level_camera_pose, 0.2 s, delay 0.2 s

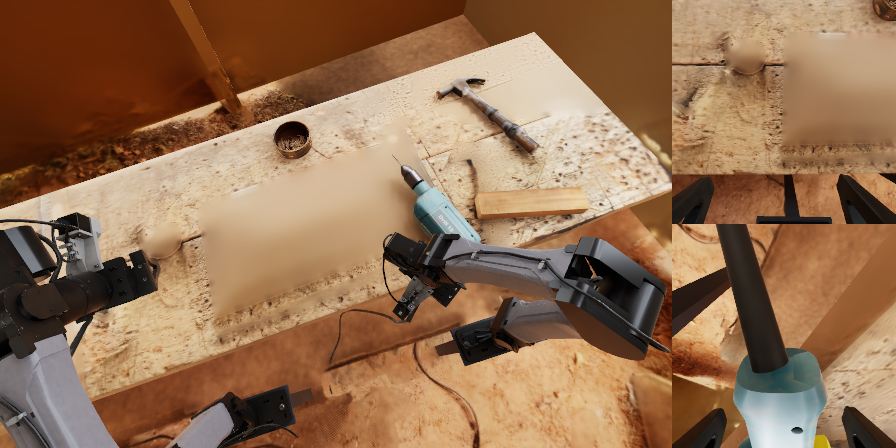R 142 834 197, 11 99 12, -73 0 68, 82. L -410 536 145, -13 88 45, 95 -2 32, 92. Camera 855, -9 92 39, 99 10 0
R535708299511599512427500568082 L397634286487588545595498532092

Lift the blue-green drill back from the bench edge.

R536709299512599512427501568006
